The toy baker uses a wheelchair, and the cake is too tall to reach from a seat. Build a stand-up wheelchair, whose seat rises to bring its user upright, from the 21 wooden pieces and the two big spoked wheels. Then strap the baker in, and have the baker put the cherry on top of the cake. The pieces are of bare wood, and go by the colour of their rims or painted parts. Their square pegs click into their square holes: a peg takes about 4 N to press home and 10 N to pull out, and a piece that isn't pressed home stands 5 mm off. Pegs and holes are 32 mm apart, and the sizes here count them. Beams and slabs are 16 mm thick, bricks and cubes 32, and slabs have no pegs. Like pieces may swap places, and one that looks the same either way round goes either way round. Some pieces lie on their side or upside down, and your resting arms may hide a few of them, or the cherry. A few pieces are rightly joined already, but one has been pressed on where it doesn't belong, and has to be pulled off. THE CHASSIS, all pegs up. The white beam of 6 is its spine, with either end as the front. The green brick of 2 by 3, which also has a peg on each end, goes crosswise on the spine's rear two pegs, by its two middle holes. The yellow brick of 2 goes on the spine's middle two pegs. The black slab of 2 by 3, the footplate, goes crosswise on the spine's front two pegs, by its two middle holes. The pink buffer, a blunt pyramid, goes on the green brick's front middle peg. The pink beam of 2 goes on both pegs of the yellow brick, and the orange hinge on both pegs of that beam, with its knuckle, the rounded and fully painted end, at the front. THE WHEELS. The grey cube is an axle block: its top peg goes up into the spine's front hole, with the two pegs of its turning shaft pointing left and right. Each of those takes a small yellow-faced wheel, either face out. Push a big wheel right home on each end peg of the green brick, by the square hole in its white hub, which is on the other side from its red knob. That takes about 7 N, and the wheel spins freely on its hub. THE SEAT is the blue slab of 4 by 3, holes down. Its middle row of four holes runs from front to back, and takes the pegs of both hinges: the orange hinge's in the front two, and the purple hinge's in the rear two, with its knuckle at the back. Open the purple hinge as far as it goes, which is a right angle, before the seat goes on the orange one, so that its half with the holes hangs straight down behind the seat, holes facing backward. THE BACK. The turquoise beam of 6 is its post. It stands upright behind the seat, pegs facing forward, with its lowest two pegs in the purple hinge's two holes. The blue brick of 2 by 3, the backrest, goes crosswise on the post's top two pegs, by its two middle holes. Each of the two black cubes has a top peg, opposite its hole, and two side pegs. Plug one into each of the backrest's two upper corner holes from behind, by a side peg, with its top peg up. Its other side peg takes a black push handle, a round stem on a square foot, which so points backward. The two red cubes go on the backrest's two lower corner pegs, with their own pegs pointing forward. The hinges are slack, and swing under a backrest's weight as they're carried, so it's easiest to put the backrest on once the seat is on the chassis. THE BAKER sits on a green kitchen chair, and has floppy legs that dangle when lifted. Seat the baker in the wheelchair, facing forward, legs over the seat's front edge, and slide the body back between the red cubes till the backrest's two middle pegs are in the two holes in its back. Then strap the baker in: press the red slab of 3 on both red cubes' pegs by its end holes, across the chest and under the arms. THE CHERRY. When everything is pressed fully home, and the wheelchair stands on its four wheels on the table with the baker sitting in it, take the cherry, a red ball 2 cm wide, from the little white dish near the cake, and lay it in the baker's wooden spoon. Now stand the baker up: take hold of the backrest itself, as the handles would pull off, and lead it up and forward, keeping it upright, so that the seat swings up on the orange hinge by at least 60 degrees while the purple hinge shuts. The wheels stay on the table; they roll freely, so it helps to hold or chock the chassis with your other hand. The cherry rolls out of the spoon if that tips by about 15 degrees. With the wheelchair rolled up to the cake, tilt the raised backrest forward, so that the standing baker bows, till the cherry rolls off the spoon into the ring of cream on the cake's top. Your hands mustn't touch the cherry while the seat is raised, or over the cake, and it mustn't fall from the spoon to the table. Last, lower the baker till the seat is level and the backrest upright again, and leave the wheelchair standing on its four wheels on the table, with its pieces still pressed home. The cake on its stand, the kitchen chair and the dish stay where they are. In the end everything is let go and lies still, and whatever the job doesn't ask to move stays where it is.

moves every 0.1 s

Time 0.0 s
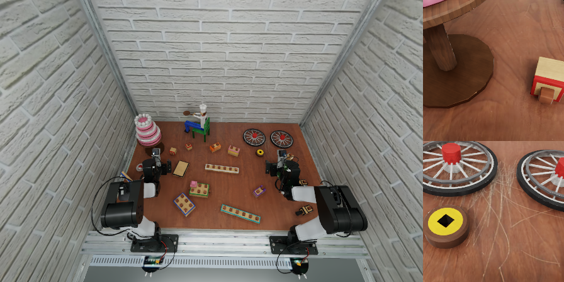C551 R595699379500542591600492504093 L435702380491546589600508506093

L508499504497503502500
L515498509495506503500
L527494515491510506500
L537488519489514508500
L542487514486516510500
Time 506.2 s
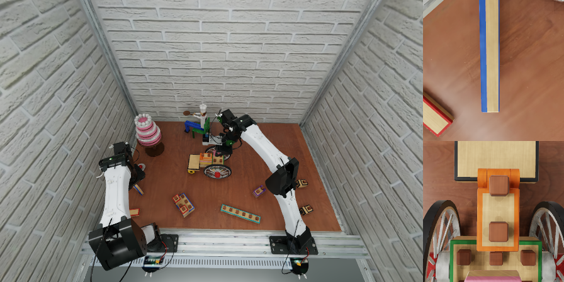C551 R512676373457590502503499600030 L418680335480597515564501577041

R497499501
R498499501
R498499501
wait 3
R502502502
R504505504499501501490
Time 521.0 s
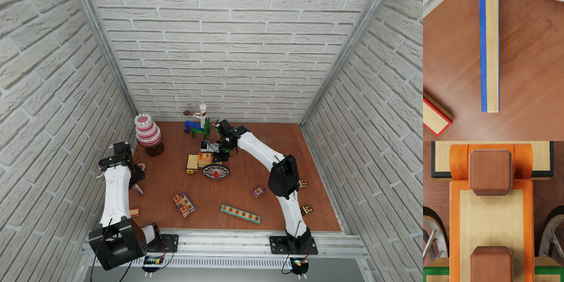C551 R509691374454589502505500600030 L418680335480597515564501577040

R505497498
R504497498
R504497498
R504497498
R504497498
R504497498
R504497499
R503497500
R503498500
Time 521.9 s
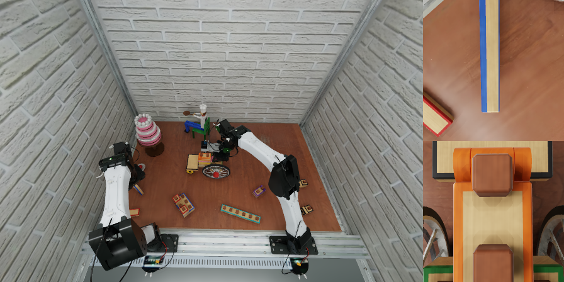C551 R509690374454589502505500600030 L418680335480597515564501577040

R502500499
R502500499
R503500500
R503501500
R503500500
R502500499
R502505499
R502509499499500498490
R504514498497500496490
R506519496496500494490
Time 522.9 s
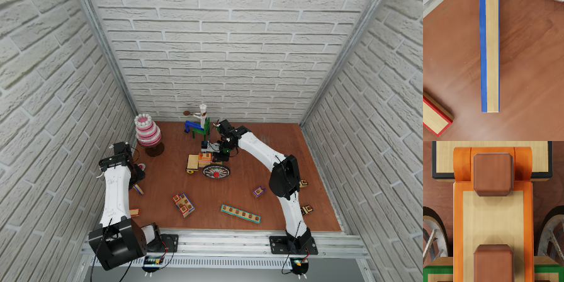C551 R509691374454589503505499600030 L418680335480597515564501577040

R509525494495501492490
R512530493493501491490
R511529492493501491490
R510530491492500491490
R512533490491500490490
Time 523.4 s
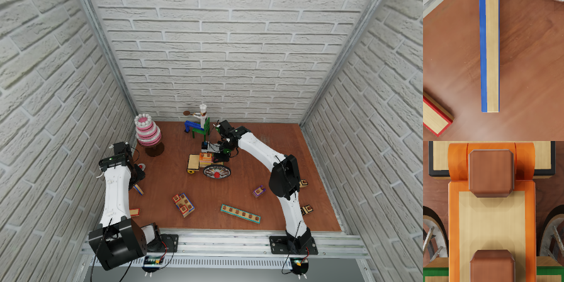C551 R510692373456590502505500600030 L418680335480597515564501577040

R513536489491500489490
R513537488490500489490
R515540487490500488490
R516542486489500487490
R517545485488500487490
R518546485488500486490
R518546485488500486490
R518546485488500486490
R517546485488500486490
R517546485488500486490
R517546485488500487490
R517546485488500487490
R517546485488500487490
R517546485488500487490
R517546485488500487490
R517546485488500487490
R517546485488500487490
R516546485488500487490
R512537489490500490490
R507527492493500493490
R502519495495499496490
R498510498497499499490
R496506500498499501490
R495501501500499502490
R495501501500499502514
R495501501500499502509
R496502500499499501508
R495501501
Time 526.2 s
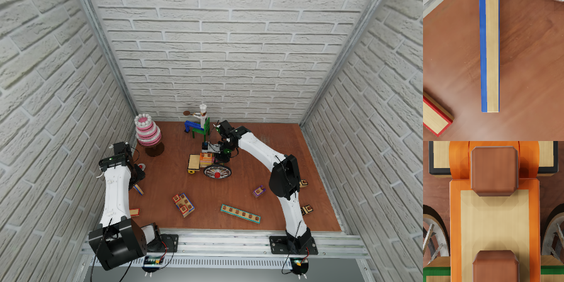C551 R511692373457590502506500600040 L418680335480597515564501577040

R495501501
R495501501
R495501501
R499493501
R503484501
R507476501
R509469501501498503500
R510466501501498503500
R510462502502499504500
